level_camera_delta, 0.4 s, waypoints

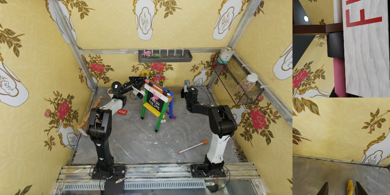R 314 710 706, 8 22 97, 98 -22 -3, 36. L -17 518 601, 90 -27 34, 18 95 26, 17. Camera 889, -1 76 65, 100 1 0

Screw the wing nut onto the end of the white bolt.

R549639515492526527495 L500500500500500500498
